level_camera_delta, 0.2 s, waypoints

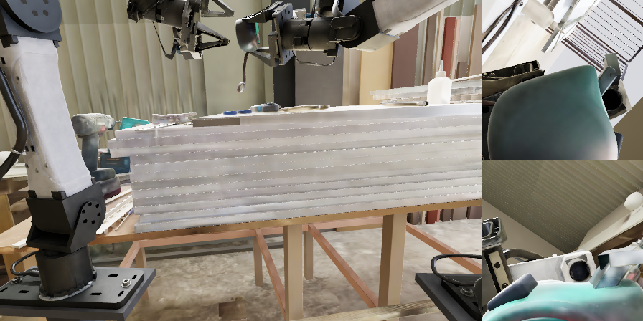R 31 -158 616, -81 -17 56, 19 83 52, 64. L -25 -180 618, 95 26 16, 12 -79 60, 92. Camera 253, -1 20 98, 100 5 0

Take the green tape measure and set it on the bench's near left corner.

R502491498502500501459 L520510500495499498500
